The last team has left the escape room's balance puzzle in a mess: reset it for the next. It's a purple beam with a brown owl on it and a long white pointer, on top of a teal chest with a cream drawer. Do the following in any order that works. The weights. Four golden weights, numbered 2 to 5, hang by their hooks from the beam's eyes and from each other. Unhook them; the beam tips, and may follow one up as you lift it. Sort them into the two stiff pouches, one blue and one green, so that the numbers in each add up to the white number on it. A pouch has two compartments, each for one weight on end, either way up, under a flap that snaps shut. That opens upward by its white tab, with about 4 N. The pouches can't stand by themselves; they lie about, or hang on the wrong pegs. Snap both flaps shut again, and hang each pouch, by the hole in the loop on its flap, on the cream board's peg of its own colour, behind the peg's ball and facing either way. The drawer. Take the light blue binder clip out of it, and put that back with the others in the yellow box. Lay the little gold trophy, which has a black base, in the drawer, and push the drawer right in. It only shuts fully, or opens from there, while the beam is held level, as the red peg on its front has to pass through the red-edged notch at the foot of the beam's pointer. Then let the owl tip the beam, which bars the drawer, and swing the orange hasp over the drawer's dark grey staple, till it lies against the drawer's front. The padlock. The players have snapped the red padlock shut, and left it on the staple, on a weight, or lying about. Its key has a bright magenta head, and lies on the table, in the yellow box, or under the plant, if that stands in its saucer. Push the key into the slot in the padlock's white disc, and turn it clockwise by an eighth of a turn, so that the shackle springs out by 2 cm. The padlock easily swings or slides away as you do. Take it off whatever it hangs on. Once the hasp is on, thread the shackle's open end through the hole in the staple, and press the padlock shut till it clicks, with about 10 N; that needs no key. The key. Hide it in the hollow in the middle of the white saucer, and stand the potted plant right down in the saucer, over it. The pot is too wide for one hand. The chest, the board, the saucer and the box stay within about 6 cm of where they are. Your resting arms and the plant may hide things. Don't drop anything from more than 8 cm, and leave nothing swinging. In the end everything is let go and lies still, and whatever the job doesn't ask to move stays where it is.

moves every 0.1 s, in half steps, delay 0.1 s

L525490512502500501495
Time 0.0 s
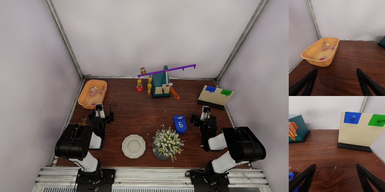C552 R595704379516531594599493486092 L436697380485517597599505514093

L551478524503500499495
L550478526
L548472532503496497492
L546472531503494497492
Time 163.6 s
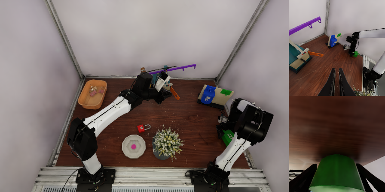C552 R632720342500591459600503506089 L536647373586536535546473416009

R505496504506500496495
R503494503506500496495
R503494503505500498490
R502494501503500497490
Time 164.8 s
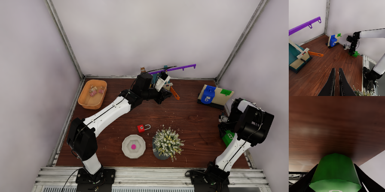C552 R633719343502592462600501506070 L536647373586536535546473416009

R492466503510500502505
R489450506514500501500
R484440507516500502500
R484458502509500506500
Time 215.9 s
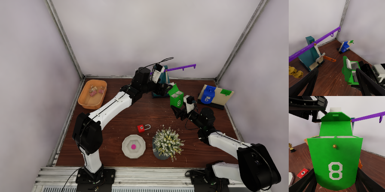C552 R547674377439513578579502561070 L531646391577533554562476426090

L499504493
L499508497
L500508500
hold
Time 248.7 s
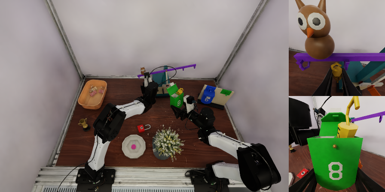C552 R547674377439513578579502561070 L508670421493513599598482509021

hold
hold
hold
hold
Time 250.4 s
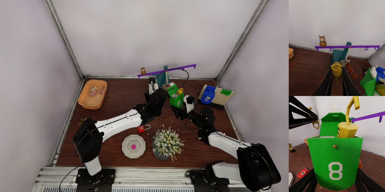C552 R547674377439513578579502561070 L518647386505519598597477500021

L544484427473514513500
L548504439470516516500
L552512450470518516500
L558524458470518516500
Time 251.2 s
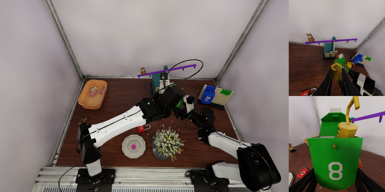C552 R547674377439513578579502561070 L530635371519535592596476489021

L543550500482512512500
L539544500485512511500
L536544501486510509500
L536544501486510509500
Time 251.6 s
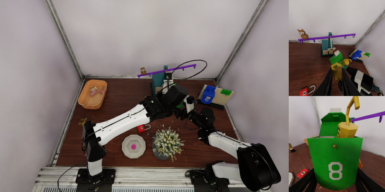C552 R547674377439513578579502561070 L535637371523540589596477485021

L535544503486510509500
L529544503487508510500
L523542503489506511500
L517538505492504510500
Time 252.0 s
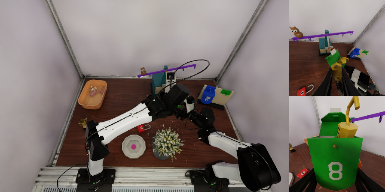C552 R547674377439513578579502561070 L538638371527543586596477482021

L515536506492502510500
L513536505494502509500
L513536505494502509500
L511534504494502509500
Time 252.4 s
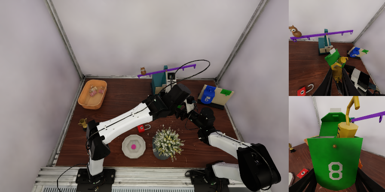C552 R547674377439513578579502561070 L539639371527544586596477481021

L507524503495500507500
L502512501
hold
L498490499
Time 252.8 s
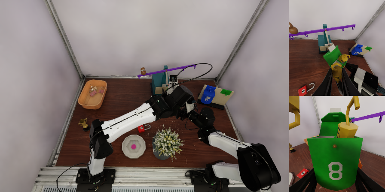C552 R547674377439513578579502561070 L540644372526548584596481481021

L498488499
L498490499
L498494499
L498496499
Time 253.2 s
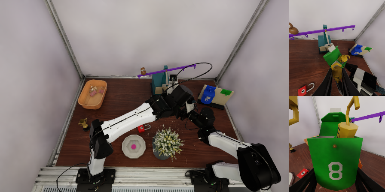C552 R547674377439513578579502561070 L540643372526547584596480481021

L498496499
L498496499
L498496499
L498496499
L498496499
L498496499
L498496499
L498496499
L498496499
L498496499
L498496499
L504500521
L509506542501498503500
L510508540
L517534543499498508500
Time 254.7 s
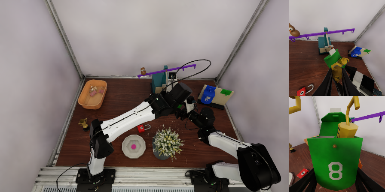C552 R547674377439513578579502561070 L540640374525545586596478483021

L524554537497502512500
L526552532497502512500
L522550522498502510500
L520542510499504504500
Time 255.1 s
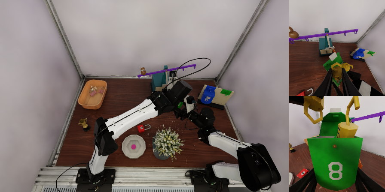C552 R547674377439513578579502561070 L541644379522546586597481485021

L518540503
L514542501499504504500
L513536499499504504500
L515528495
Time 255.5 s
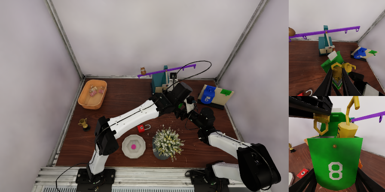C552 R547674377439513578579502561070 L541648380522547586597482485021

L513530494
L509532493
L507524494
L507512494
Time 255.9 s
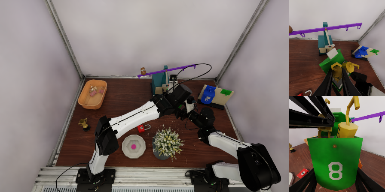C552 R547674377439513578579502561070 L542652380522547585597483485021

L507502494
L507500494
L505502493
L505502493
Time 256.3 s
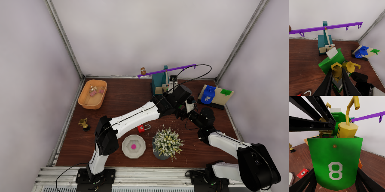C552 R547674377439513578579502561070 L542652380522547585597482485021

L505502493
L504500495
hold
hold
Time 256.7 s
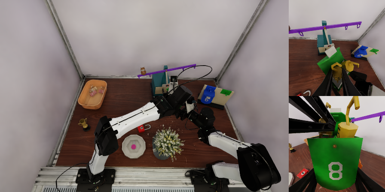C552 R547674377439513578579502561070 L543652379523547585597482484021

hold
hold
L500502500499500502514
L500502500499500502512
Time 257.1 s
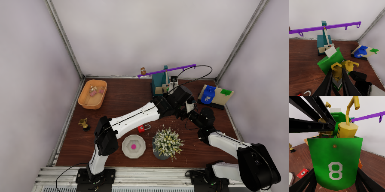C552 R547674377439513578579502561070 L543652379523547586597482484023

L500502500499500502507
hold
R500492500
R500492500
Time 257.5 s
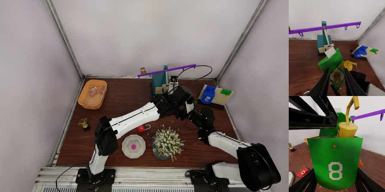C552 R547675377439514578579503561070 L543652379523546586597482484033

R500492500 L493488484499502502500
R500492500 L489472468500506504500
R500492500 L494472472504518510500
R500492500 L498480484509530516500
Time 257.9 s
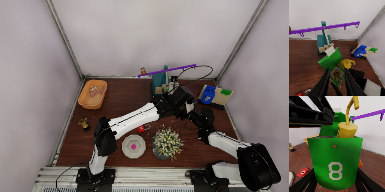C552 R547675377439514578579503561070 L543650377524546585597483482033

R500492500 L504502501508538523500
R500492500 L516518509507546525500
R500494500 L520520514509548525500
R500494500 L520514514510550523500
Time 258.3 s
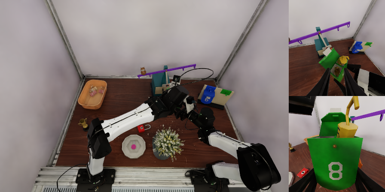C552 R547674377439514578579503561070 L542648375534545583593494465033

R500496500 L524504510511552522500
L525498508512554520500
L523502507512554520500
L521504506511554522500
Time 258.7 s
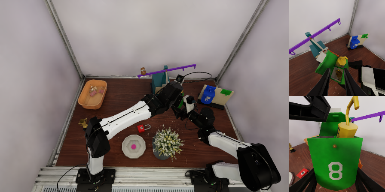C552 R547674377439513578579502561070 L544649377546546576583507445033

L520504504512552520505
L523502503512552520505
L519500501508538512500
L517500500504526506500
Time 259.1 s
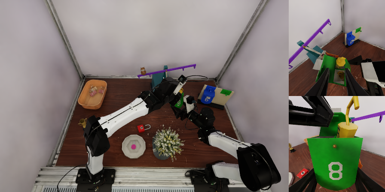C552 R547674377439513578579502561070 L545648378558547566566520428037

L515512500499516504500
L512514503497510501500
L509514506496506500500
L508514507
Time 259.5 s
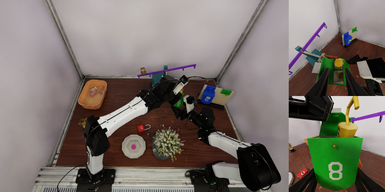C552 R547674377439513578579502561070 L546648377561547564562522425037

L507512509
L506514507
L505516504
L502512501
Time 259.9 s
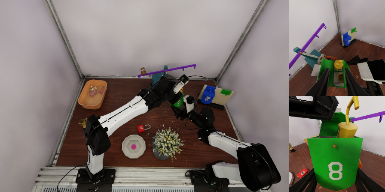C552 R547674377439513578579502561070 L547648378562547562561521424037

L500506500
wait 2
L506506507
L513510511501498503500
L516512515
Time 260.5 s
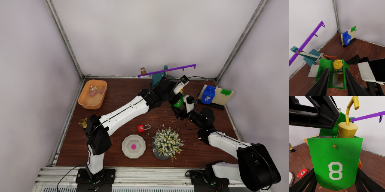C552 R547674377439513578579502561070 L548649378562549562561521423037

L513508511
L510504508
L510498508504500501500
L513498510
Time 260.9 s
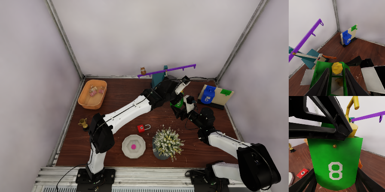C552 R547674377439513578579502561070 L550652380561550561560521423037

L513504510
L512506509
L507504505
L505498504
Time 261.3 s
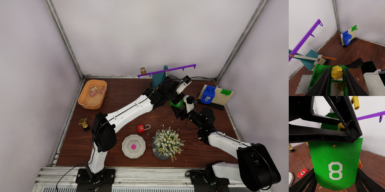C552 R547674377439513578579502561070 L551653381561550561560521423037

L502494501
L502494501
L502494501
L502494501
L502494501
L502494501
L502494501
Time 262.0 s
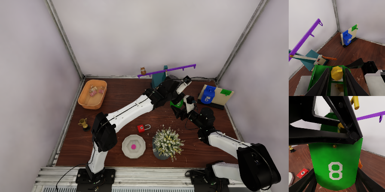C552 R547674377439513578579502561070 L551653381561550562560522423037

L501494503
L501496503
L502496501
hold
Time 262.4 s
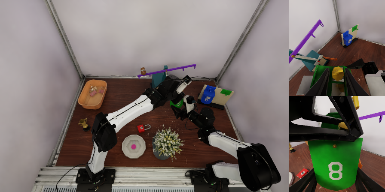C552 R547674377439513578579502561070 L551653382561549562560522424037

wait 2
L500502500502500501495
L500500500500500500495
L500502500500500500490
L500504500499500502490
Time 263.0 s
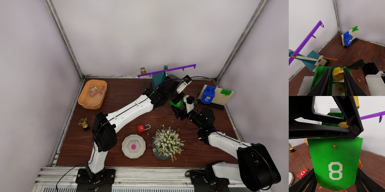C552 R547674377439513578579502561070 L552652382561549563561523424031

L500504500499500502490
L500504500499500502490
L497502501500500500495
L498502499500500500495
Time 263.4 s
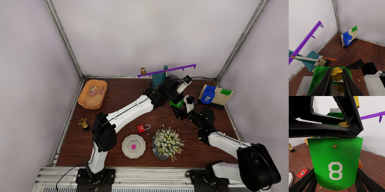C552 R547674377439513578579502561070 L552652382561549562560523423027

L500500500493494495495
L497496501487488489505
L497492503481482482500
L495490502477480476500
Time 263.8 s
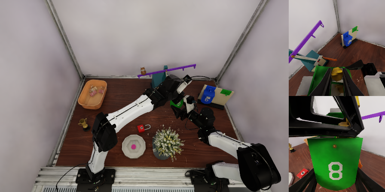C552 R547674377439513578579502561070 L552652382561549563562520424027

L495490502476478473500
L495490502474478473500
L495490502475478471500
L494488504475478471500
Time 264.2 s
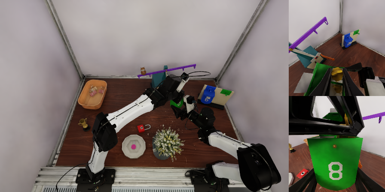C552 R547673377439512579579502561070 L551652382559549563571505430027

R500504500 L494488504476478469500
R500506500 L493486506476476469500
R500506500 L495486507476476469500
R500508500 L493484506476476469500
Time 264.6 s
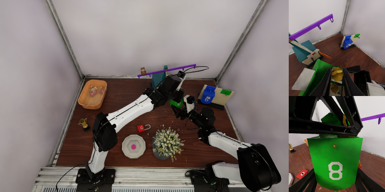C552 R547673377439512579579502561070 L551652383558550564577489438027

R500508500 L495484507483482474500
R500508500 L496480505490488481500
R500508500 L498480506496494488500
R500508500 L498480506500496489500
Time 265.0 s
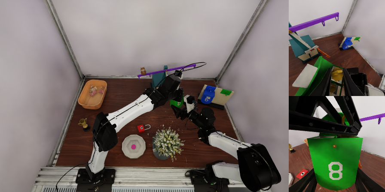C552 R547673377439512579579502561070 L551653383558551564581477446027

R500506500 L498480506499498491500
R500508500 L498480506501498492500
R500506500 L499480504501498492500
R500506500 L499480502503500493500
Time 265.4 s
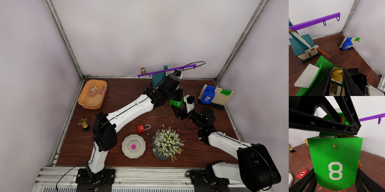C552 R547673377439512579579502561070 L550653383557551564581476447027

R500506500 L502480501502500494500
R500506500 L500482500
L500484500
L499488497
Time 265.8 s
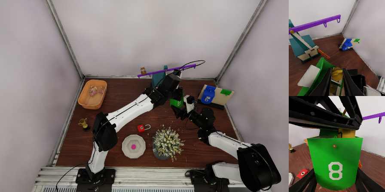C552 R547673377439512579579502561070 L550651384558550565581474447027

L499490497
L499494497
L499494497
L499494497
L499494497
L499494497
L499494497
L499494497
L499494497
L499494497
L499494497
L499494497
L498494499
L498496499
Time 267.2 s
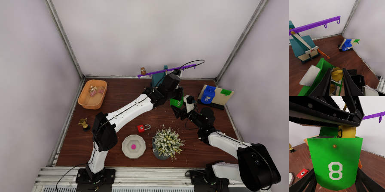C552 R547673377439513578579502561070 L550651384558549565581474447027

hold
hold
hold
hold
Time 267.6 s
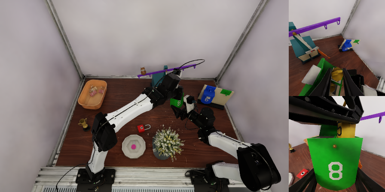C552 R547673377439513578579502561070 L550650384558549565581474447027

hold
L503506499
L503508499
L503510499
L502510501
L500510500500500500514
L500512500499500502509
L500516500
L500528500496500505500
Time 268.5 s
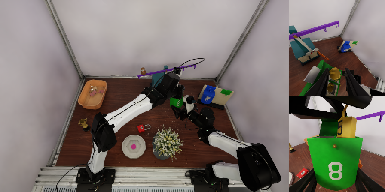C552 R547674377439513578579502561070 L550647384560545566580473446036

R501496498 L500536500495500507500
R501494498 L500536500495500507500
R500492500 L501530498495500507500
R500488500 L501522498496500505500
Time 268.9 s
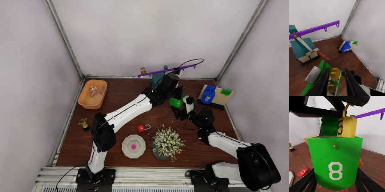C552 R548675377439515578579503561070 L550648384559546566580473447036

R500486500 L501516498
R500488500 L500516500
R500488500 L500516500
R500488500 L500516500
R500488500 L500514500
R500488500 L502512501
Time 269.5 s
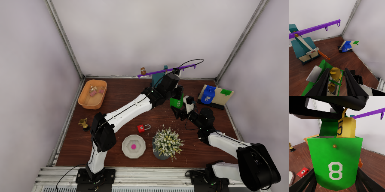C552 R548675377439515578579503561070 L549649384558547566581474447036

R500488500 L502512501
R500488500 L504510501
R500490500 L504508500
R499494502 L504508500
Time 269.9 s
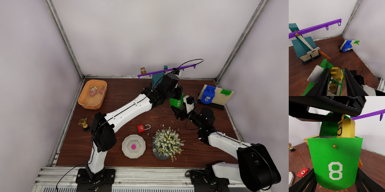C552 R548674377439514578579503561070 L549650385558548566581474448036

L505506498
L506502496
L506502496
L505502498
L505502498
L503502497
L504502495
L503502497
L503502497
L503502497
L503502497
L501500496
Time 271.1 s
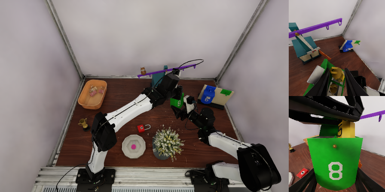C552 R548674377440513579580502561070 L549651385557548566582474448036

L502500494
R500496500 L502500494
R500496500 L504502495500508500500
L505506493501512503500
R498496499 L507508492501516503500
R498496499 L507512492501520503500
R498496499 L506512491501516503500
R496496499 L504512491499512502500
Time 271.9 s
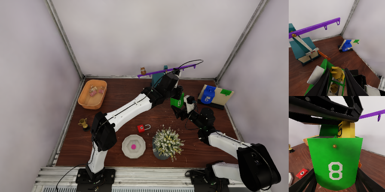C552 R548674377441514579580503560070 L550651385561547564579475444036

R494496498 L502510490499510502495
R494494498 L503508488499508502495
R494494498 L503508488497508501490
R494494498 L503506486497508501490
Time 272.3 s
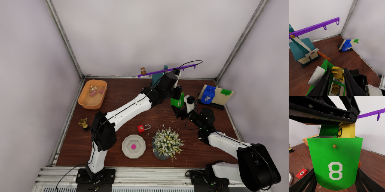C552 R548675377441514579580503559070 L550651386561547564578476443031

R494494498 L504506484497508501491
R494492498 L504504484497506501495
R494492498 L504504484497506501495
R494492498 L504504484497506501495
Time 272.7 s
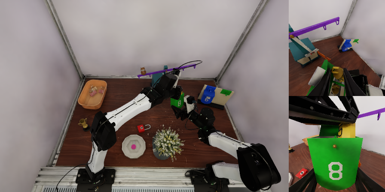C552 R548675377441514579580503559070 L550652386562547563578476442030

R494492498 L504504484497506501505
R494492498 L504504484497506501500
R494492498 L504504484497506503500
R494494498 L504504484497506503500
R496492499 L504504484497506503500
R496494499 L504504484497506501500
R496494499 L504504484497506503500
R496494499 L504504484497506503500
R496494499 L504504484497506503500
R496494499 L504504484497506503500
R496494499 L504504484497506503500
R496494499 L503502486505506504500
R496494499 L501500486513508505500
R496494499 L501498487519510506500
R498494499 L503496488523510507500
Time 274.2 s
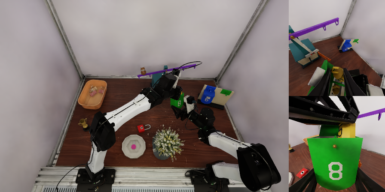C552 R548675377440514579580503560070 L549652385563545564577479440030

R500494500 L506494491526508506500
R502496501 L504492495527508507500
R502496501 L503492497527506507500
R502496501 L503490499529504507500
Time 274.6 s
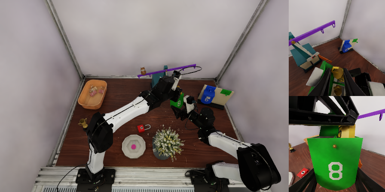C552 R548674377440514578579503561070 L549651385565540565574487434030

R502496501 L500486500530502506500
L499484504531502504500
L498484506525500503500
R503504499 L493478512519494501500
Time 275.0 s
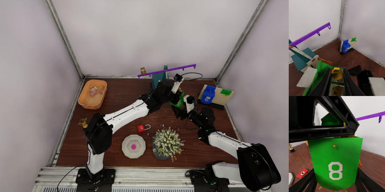C552 R546672377438511577578501563070 L552652382569533564569497427025

R512514503494504500490 L480478522513488501506
R515516506491508501490 L474478528511484500500
R515516506491508501490 L500500500500500500500
R515518506491508501490
